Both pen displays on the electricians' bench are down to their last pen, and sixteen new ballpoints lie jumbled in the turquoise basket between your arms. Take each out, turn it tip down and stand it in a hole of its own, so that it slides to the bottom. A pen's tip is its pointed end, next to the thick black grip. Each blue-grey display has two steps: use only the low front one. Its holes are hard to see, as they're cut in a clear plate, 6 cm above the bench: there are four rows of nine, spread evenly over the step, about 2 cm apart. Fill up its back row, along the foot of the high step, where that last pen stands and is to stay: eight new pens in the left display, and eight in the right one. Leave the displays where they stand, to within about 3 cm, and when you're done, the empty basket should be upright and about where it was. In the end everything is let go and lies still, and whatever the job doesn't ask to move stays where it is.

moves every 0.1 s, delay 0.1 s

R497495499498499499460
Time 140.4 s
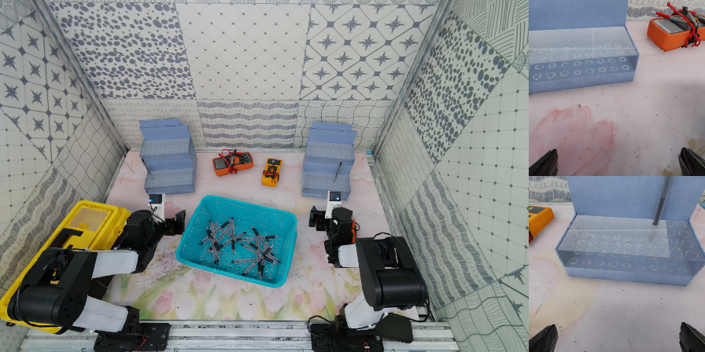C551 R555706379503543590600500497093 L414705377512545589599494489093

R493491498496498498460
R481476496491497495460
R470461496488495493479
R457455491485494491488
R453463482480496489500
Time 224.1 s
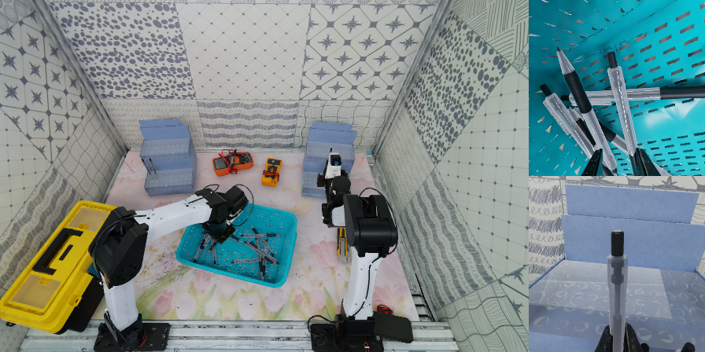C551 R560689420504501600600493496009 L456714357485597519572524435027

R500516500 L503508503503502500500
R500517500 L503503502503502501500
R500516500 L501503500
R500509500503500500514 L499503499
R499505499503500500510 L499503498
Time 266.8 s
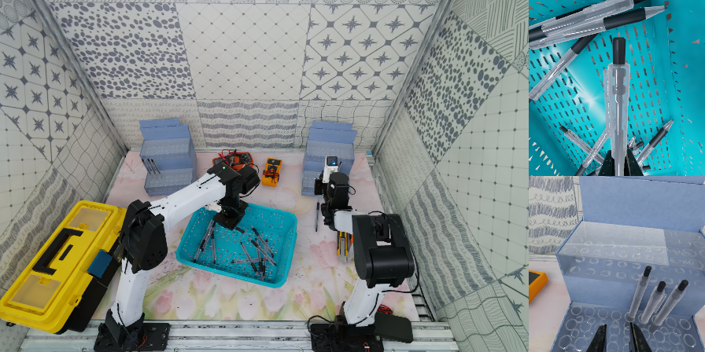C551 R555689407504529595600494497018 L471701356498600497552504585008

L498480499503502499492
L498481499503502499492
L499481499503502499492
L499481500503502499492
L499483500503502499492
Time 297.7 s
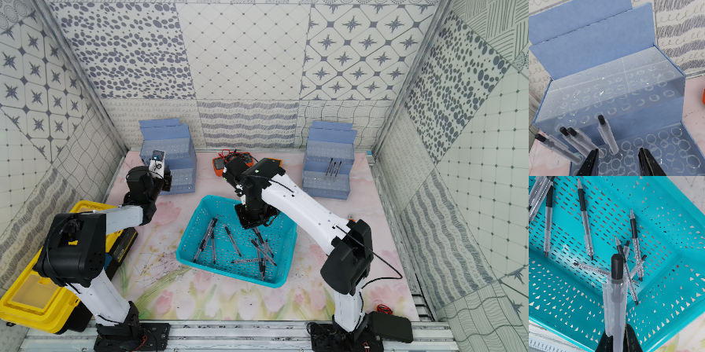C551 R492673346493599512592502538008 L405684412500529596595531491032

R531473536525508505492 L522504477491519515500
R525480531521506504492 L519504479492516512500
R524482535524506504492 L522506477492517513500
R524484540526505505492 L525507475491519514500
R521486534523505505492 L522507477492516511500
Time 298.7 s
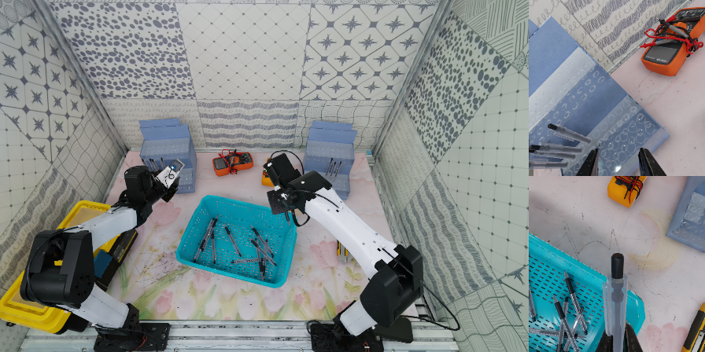C551 R513672365494585552596492525008 L418685401522546586572552454032

R520478537526505506492 L523500478494516511500
R522474540528506506492 L525496478495518512500
R521471543531505507492 L526494477494519513500
R520473536527505507492 L522495480495516510500
R523470538529506507492 L524496477494517511500
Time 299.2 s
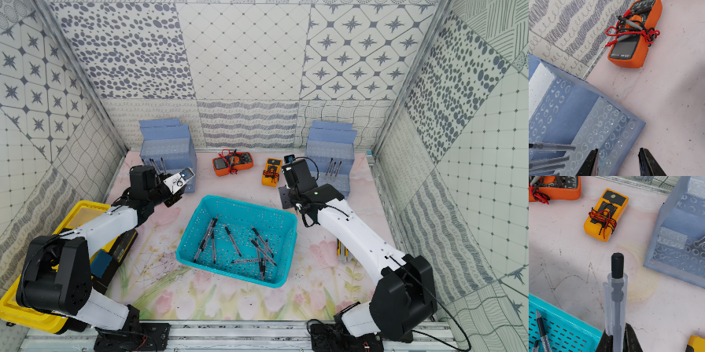C551 R523675375496572569598489517008 L427686395531555577553558438032

R523466541532505507492 L524498474493519512500
R520467534529505506492 L521497477494516510500
R522466536530505506492 L522496475494518511500
R522462539533504507492 L523497473494519512500
R520465533529504507492 L520496475494516510500
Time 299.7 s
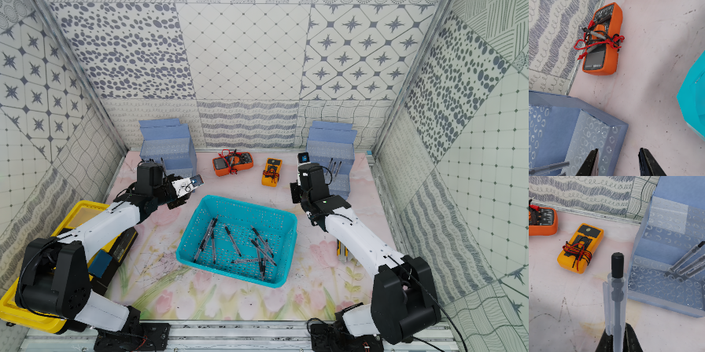C551 R532674386498554584599488509008 L434686389535565568532559426032

R523466535530504506492 L522497473494517511500
R522467538532504506492 L522498471493518513500
R518471531528503505492 L518498475494515511500
R521474530529504505492 L518499474493516512500
R521472530532503506492 L517503472491517514500
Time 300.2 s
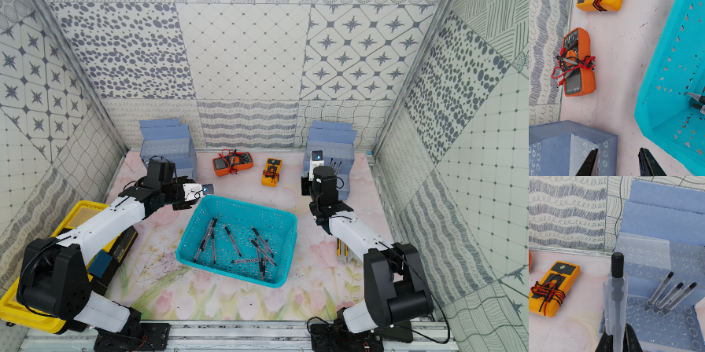C551 R541674397504534594599489500008 L443684383539572557510559420032

R524480530529503506492 L522504469490520517500
R524487527524502505492 L524508467489522519500
R517489523520500504492 L522512464487522520500
R512491521518499503492 L519514463487521521500
R508491517515498502492 L517512463487521521500
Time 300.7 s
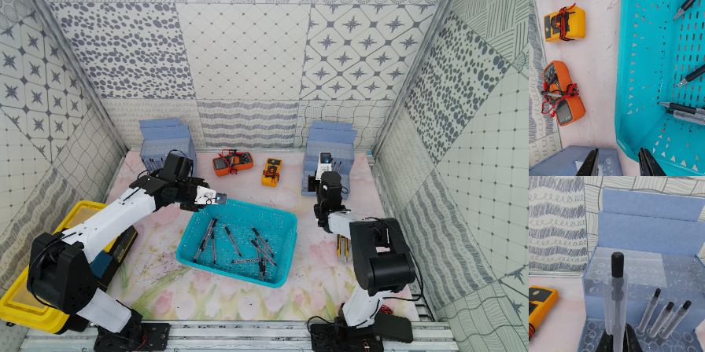C551 R550682407507519598600492495008 L455683375538582542477552418032

R505489515513498502492 L516511462487521521500
R503479511513499502492 L514510463487521521500
R502473510513499502492 L512511463487521522500
R503471508512500502492 L509511465487522522500
R503471507511500502492 L507512465487522522500
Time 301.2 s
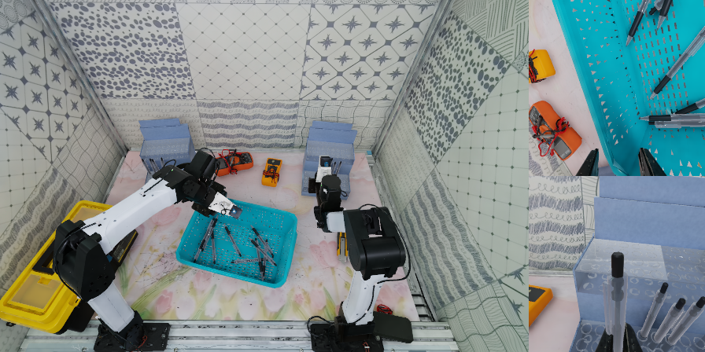C551 R550686410506517598600493496008 L466684367528592527446538425032

R503474505510500502492 L502517468487522522500
R503475505510500502492 L499521469487521523500
R503475505510500502492 L494518474489516518500
R504476505510500502492 L491518477490514516500
R503479504508500501492 L490516480491512514500
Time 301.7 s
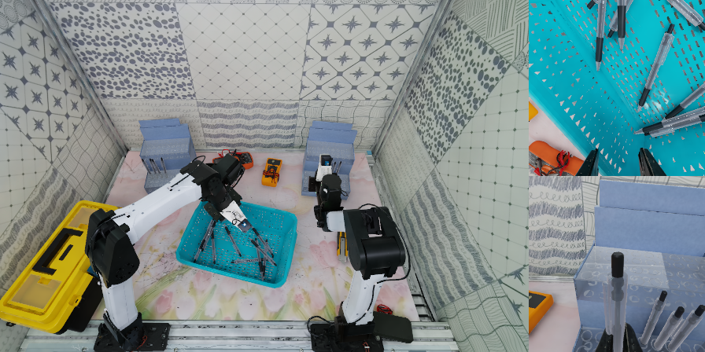C551 R551684411505513599600493495008 L471689362514598515425520437032

R502485502506500501492 L491515482491512514500
R500492501503500501492 L493515482491511513500
R500496500 L492512482492509511500
L490509483493508510500
L490508484493508510500
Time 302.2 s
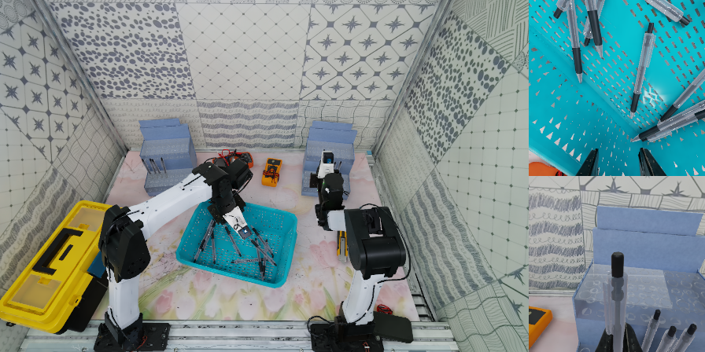C551 R551680412505508600600494495008 L471694360506599510417511445032

L491510484492509510500
L492511484492509510500
L491509484492507509500
L490505484493505508500
L490502485494504507500
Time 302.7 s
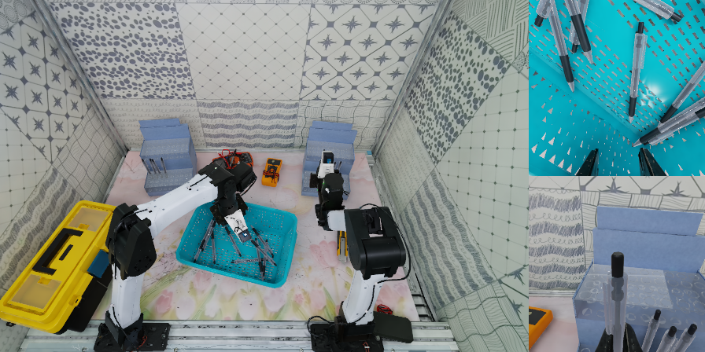C551 R551680412505508600600495495008 L472697360502600508413506450032

L490502485494503506500
L490502484494503506500
L491502484494502506500
L491502486494502505500
L493502489495501504500
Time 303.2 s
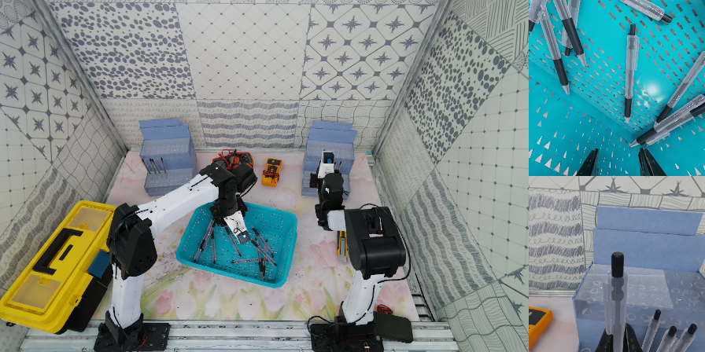C551 R551680412505508599600495495008 L470697358499600506412502452032

L494501494497500503500
L497501497
hold
hold
hold
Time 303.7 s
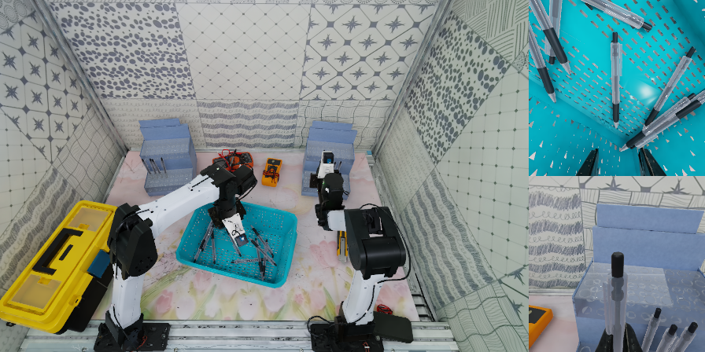C551 R551681412505509599600495495008 L469697356496600503412498453032

hold
hold
hold
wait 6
R501500505 L502503500499500499489
R502500510 L503507499499500499489
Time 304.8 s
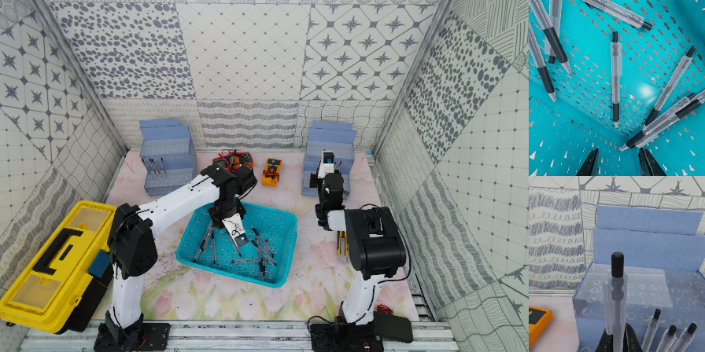C551 R551680412506509599600495495008 L469697356496600503412498453028

R503501517501500499492 L504521498498499498494
R503508521 L504535497498499498500
R503517522497499498492 L504543494497499498500
R501527519496499498492 L505542496497499498500
R500532516496499498492 L506537499499499497500
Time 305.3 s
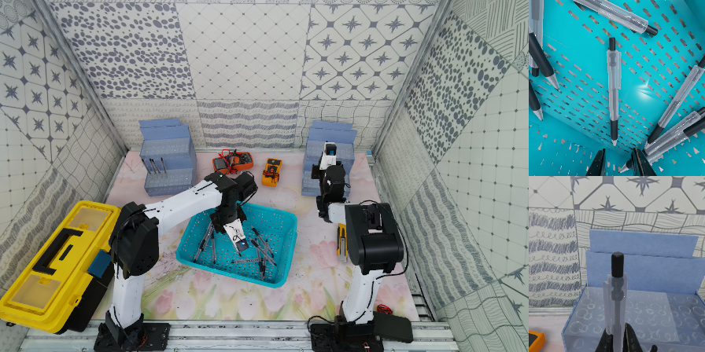C551 R553675419507503600600495493008 L469708355495600501412496453022

R501534510496499498492 L506526500499499496500
R503530505497499498492 L504517499499499497500
R505520501 L504515499499499497500
R505514500 L501518497499499498500
R502515500 L499518495498499499500
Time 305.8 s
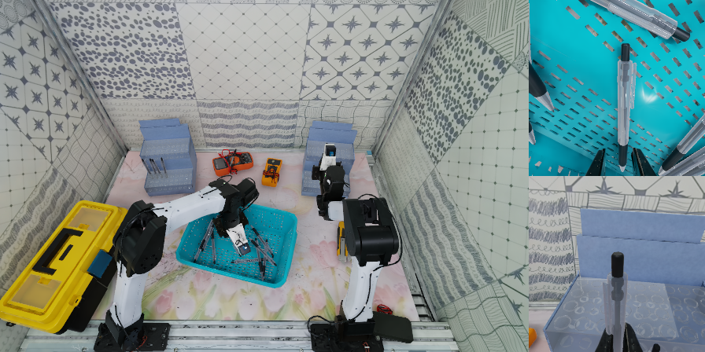C551 R555680421507505600600495493008 L470715356497600503412499453022

R500516500 L499514495497499499500
R498518500498498498492 L500509496498499498500
R498518500497498498492 L500506495498499499500
R498519500497499499492 L499506495497499499500
R498520499497499499492 L498504494497499499500
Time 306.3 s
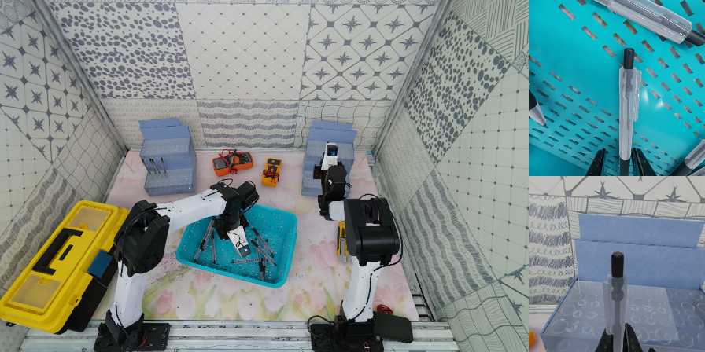C551 R556680421506504600600495494008 L470717356497600503412499453022

R499523499497499499492 L498511494497499499500
R498524499 L498517495
R499527498 L499516497
R499533498 L500514500
R499536498 L500509500
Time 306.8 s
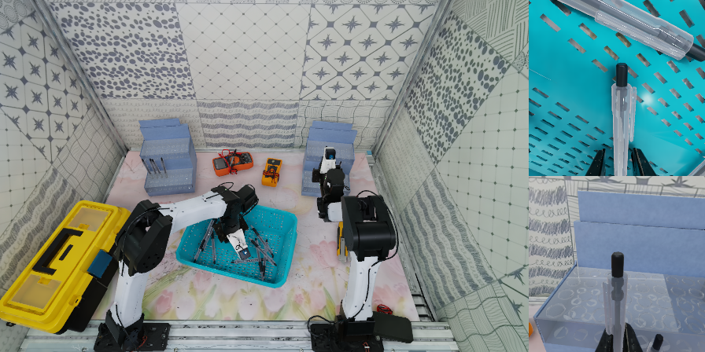C551 R555688422506506600600494495008 L470722355497600501412498453022

R499534498 L500505500
R499524498501500499514 L500504500499499499478
R499516498501500499510 L499504500499499499478
R499508497501500499508 L498502499499499500492
R499505497 L499501498499499500492
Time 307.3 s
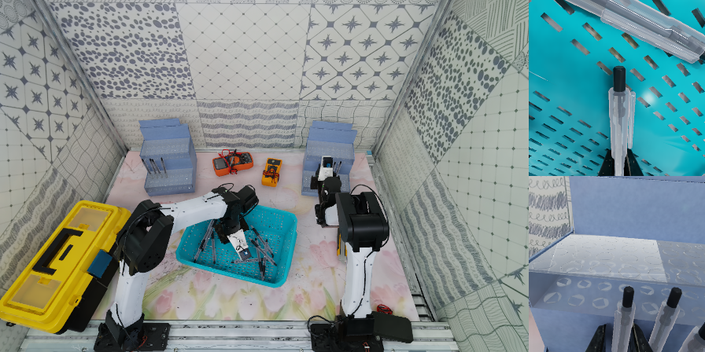C551 R556696422506506600600494495018 L471722355498600502412499453008

R499506494 L499488498499499500492
R498508492 L498476498
R498506484497500500500 L498461499
R498501479496500500500 L499451500
R497494477496500500500 L499448500
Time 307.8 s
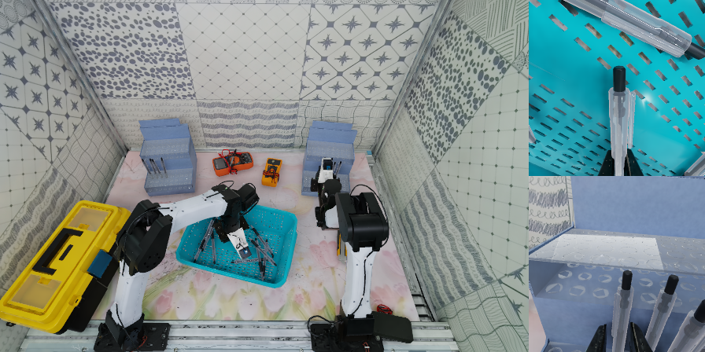C551 R556700418506510599600494495018 L471717356497600501412498452008

R497486485 L496458497
R496476482493500500500 L495453495
R497474475485500501500 L495445494
R497478474483500501500 L496449496
R497486480485500501500 L496459495
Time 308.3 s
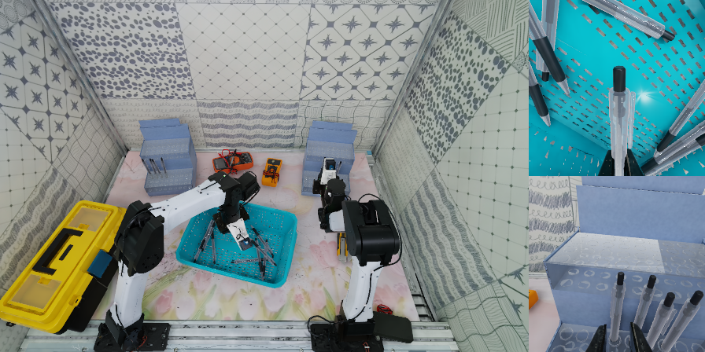C551 R556685411505513599600493495018 L472703357498600501413499452008

R497511487486500501500 L493475492
R497526492486500501500 L495482493
R497520494491500501500 L497483495
R497511496494500501500 L499483497
R497507496496500501500 L499483498
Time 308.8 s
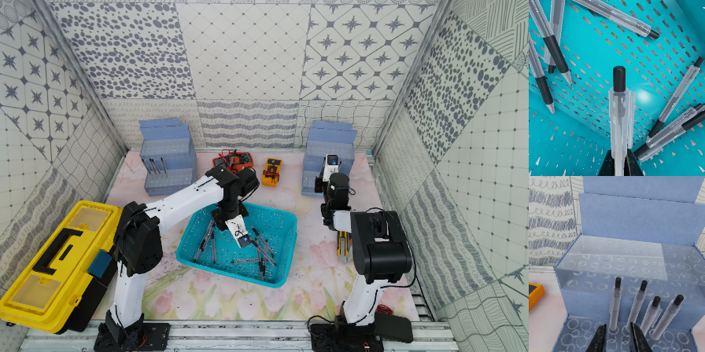C551 R556687409505523597600493496018 L470701356496600499413496452008

R497506497497500501500 L500483498
R497503497 L500484499
R498501498 L500487499
R499500498 L500493499
hold
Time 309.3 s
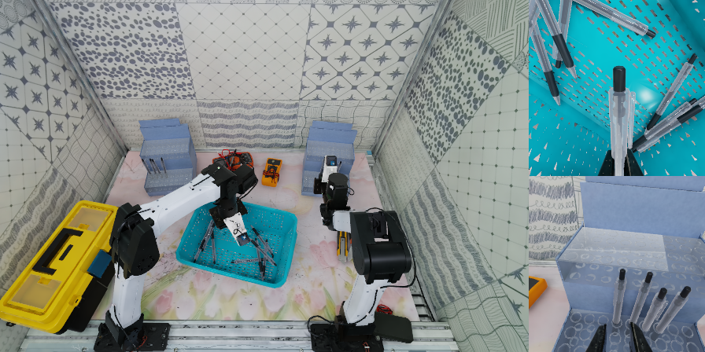C551 R555689408505526597600494497018 L470696355498600501413499451008

R501499499 L501503500
R501498499 L501503500
R501497500 L501503500
R501497500 L501503500
R500498500 L501503500
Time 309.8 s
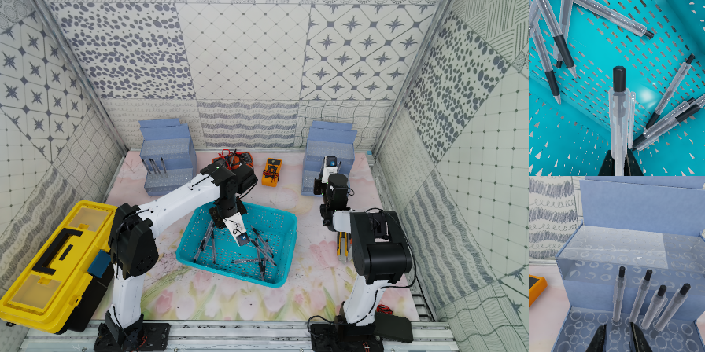C551 R555689408505526596600494496018 L470696355498600501413499451008

L501503501
L500503501
L500502501
L500502501
L500502501
L500502501
L500502501
L500502501
L500502501
L500502501
L500498501501498498492
L500495502501496496492
L498483503503491491492
R500499500499499499500 L495472503505486487492
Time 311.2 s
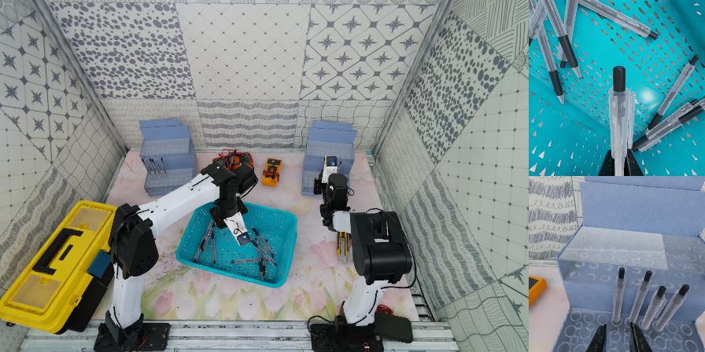C551 R555689408505526596600494496018 L471696355500600501414501450008

R498498498497496497515 L490461506507482483492
R496497496495493495515 L488452510509480480492
R493497493492490492508 L487456513509480479492
R489498491490487490500 L486465515509480479492
R486499487488485489500 L484477517508480479492
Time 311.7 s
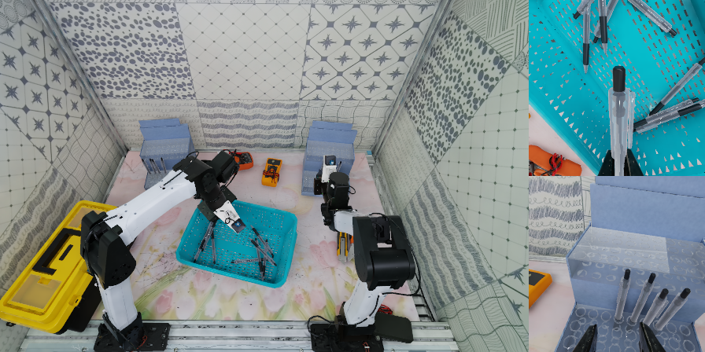C551 R553686405500530595599489503032 L466683359520597512430522432008

R483498485488484489500 L483483519508480479492
R480498481487483489500 L483486524510480478492
R477499478487483488500 L484486526511481477492
R474502475486483488500 L484485528512481477492
R470504472486483488500 L484484530513481476492
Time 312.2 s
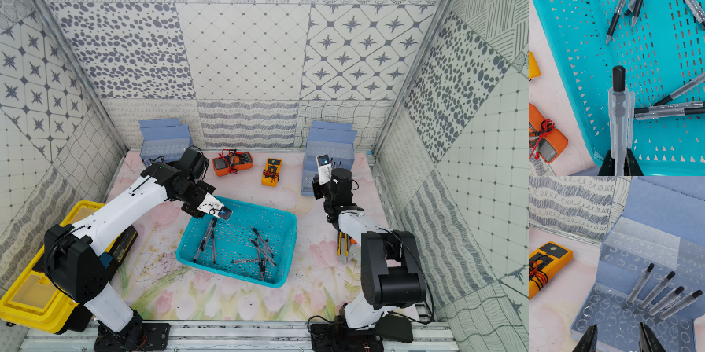C551 R547683398489542590595477522032 L456682366535591524456538419008

R469506470486483488500 L484483531514481476492
R471507469486483488500 L483482531514481476492
R472506469486483488500 L484480532515481477492
R473506469486483489500 L483479532515481477492
R472505468486484489500 L482478532515481477492
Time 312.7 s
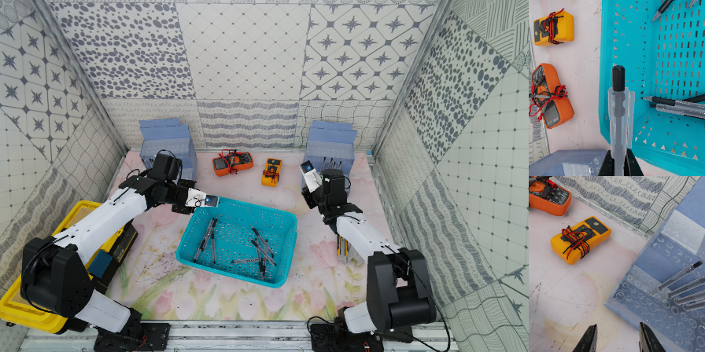C551 R535683387479556580585469543032 L447683375546578542489552415008

R473506467486484489500 L481477532516481477492
R473506467486484488500 L480476532516481477492
R476506467486485488500 L480475532517481477492
R477505466486485488500 L478473532517480477492
R478505466486486487500 L477472532518480477492
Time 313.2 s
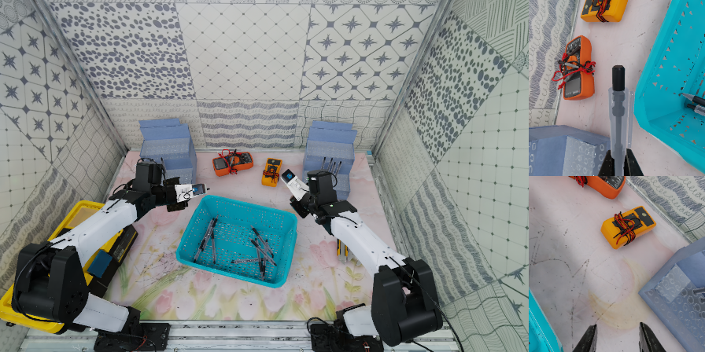C551 R523684375472569566570467564032 L437684384549563561524557421008

R479505465486486487500 L476470531518480477492
R479505465486486487500 L476470531518480478492
R480506465486486487500 L475470531518480478492
R481507465486486487500 L474474531517480479492
R481509465485487486500 L471479531516479479492
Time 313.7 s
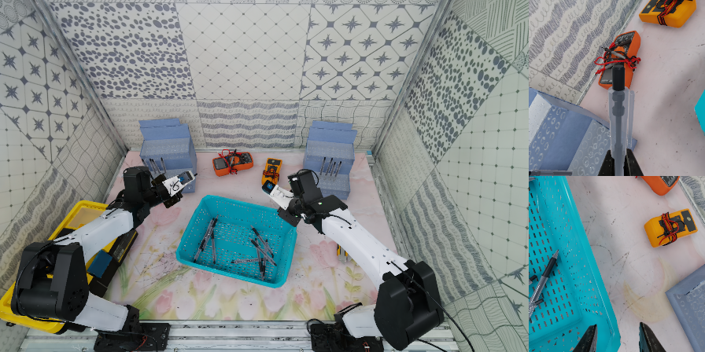C551 R512682363470580552552468579032 L429681394544543578555556438008

R481512465484487485500 L469480531515477479492
R481513465484487485500 L467479530516476480492
R483512464484487485500 L466477529516476480492
R484511464484487485500 L466476526517476480492
R484511465485487484500 L465476524516475480492
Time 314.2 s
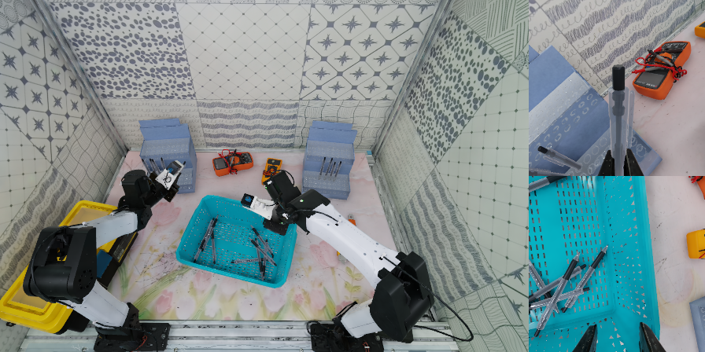C551 R501682352473589536532473591032 L420682404531528591580544459008

R485513466485486484500 L467477521516475480492
R487516466484486484500 L468477518516475479492
R490520469484487484500 L471477515517475479492
R493522472485487484500 L474476512516475480492
R498519478488490487500 L479475508515480485492
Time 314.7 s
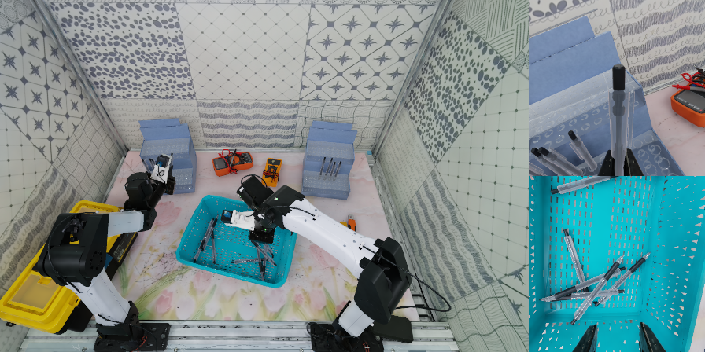C551 R491685342481596520512482598032 L411682411510516598595527486008

R500519481488491488500 L484476507514482486492
R501517484489491489500 L485478507514483487492
R500518485489491489500 L486480507514484488492
R501516487490492491500 L488479506513487491492
R502514487490493491500 L489478505512489493492
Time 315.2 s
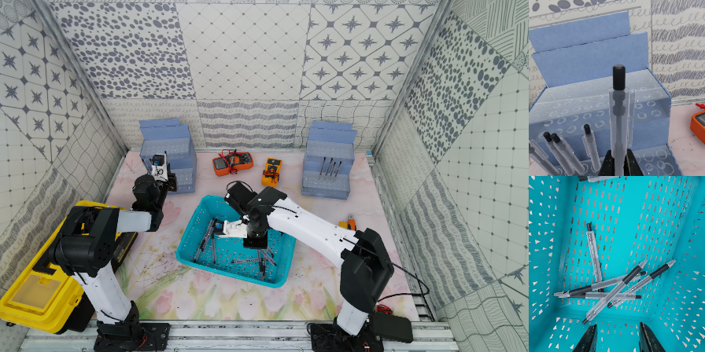C551 R489690338489599512501488599032 L408684414496511599599514502008

R502512489490493492500 L490478506512490494492
R501513488490493492500 L492481507511491494492
R502515487489492492500 L493484507510492495492
R504513487490494493500 L494484504509494496492
R504511488490494493500 L494482503509495497492
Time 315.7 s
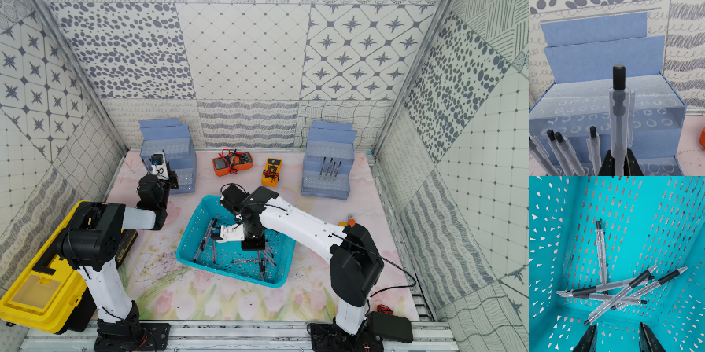C551 R488693337493600507494493600032 L406685416490508599599509509008

R504510489491495493500 L495482504509496498492
R503509489491496494500 L495482503509496498492
R504508489491497494500 L495482502509496499492
R505507489492497495500 L495482501508496499492
R505506490492498495500 L496481501508496499492
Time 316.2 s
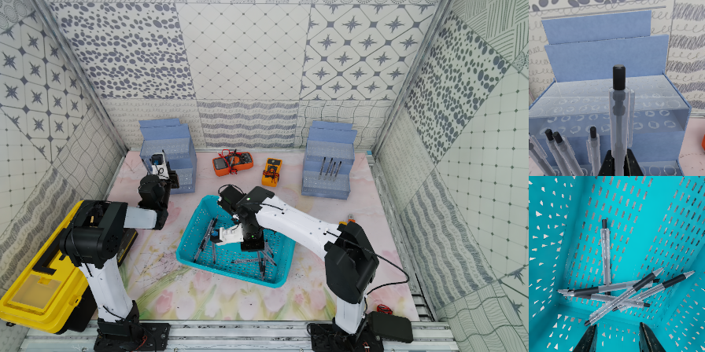C551 R488694337495600505491494599032 L406685417489507599599508510008

R505506490492498495500 L496481501508496499492
R504506491493499496500 L496481501508497499492
R504504493496499497500 L497483500507497499492
R503501495 L498488500505498499492
R502500498 L499493500503499500492
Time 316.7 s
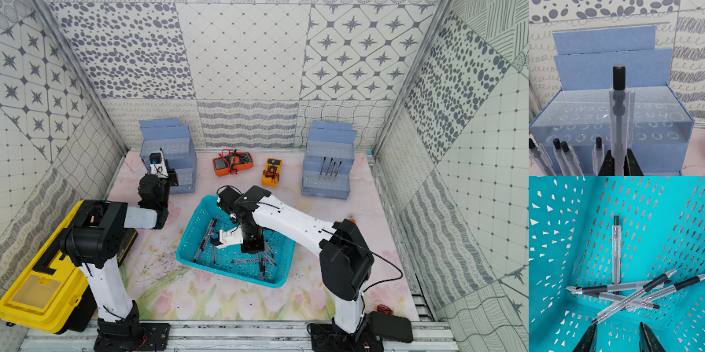C551 R489695335498600499490501599032 L405681417486502599599507514008

L500496500
hold
hold
hold
hold
R497505501500501501489 L499501505
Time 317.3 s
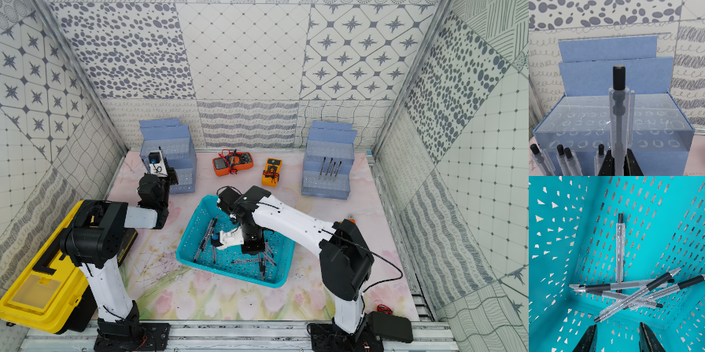C551 R489695334499600498490502599032 L405680417486500599599506514008

R495510502500501501489 L499502510
R492524503500502501494 L497503517498500500492
R491539503500503501500 L496508520496500500492
R491546502500503501500 L495511520494501501492
R491545503501503502500 L495518517494501501492
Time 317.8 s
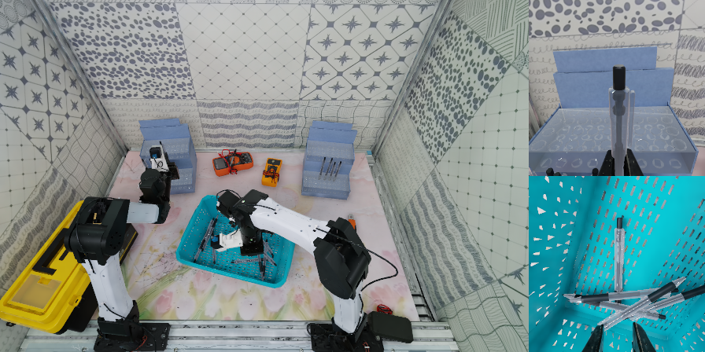C551 R489704334500600497490503599022 L406677423486498599599505514008

R490540505502503504500 L494524514493501500492
R491532505502502504500 L492527508494501500492
R493527504502502503500 L491526504495501500492
R494517504502502503500 L490517501496501500492
R496511503502502502500 L490510500
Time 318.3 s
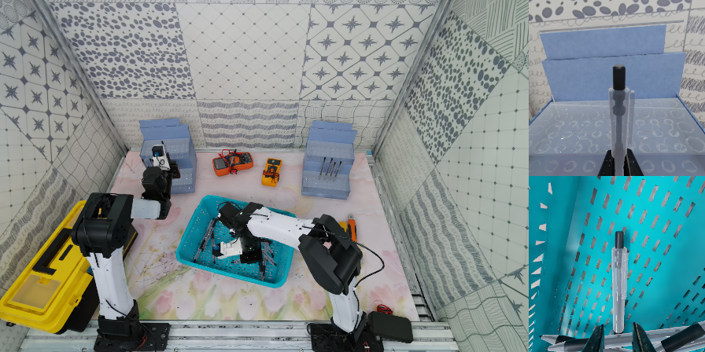C551 R487715335499600498491502600022 L404684427486502599599507514008

R497507502 L493505499
R498506501 L496504499
R500506500 L497504499
R500506499 L498504499
R501512499 L497505499
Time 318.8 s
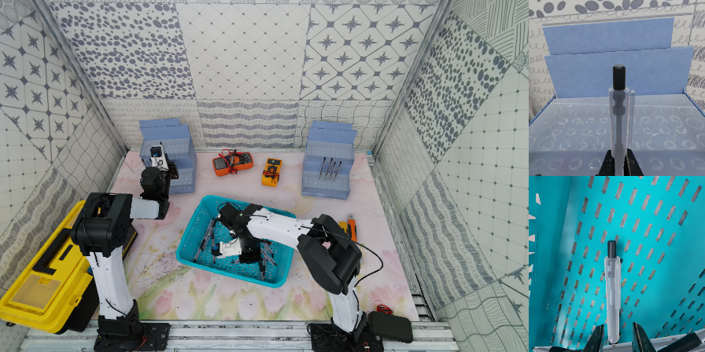C551 R486716335497600499491501600022 L403684427486502599599507514008

R501516499 L497505499
R500515500 L497510499
R499511502 L498514499
R498505503 L500522499
R498502502 L501529499
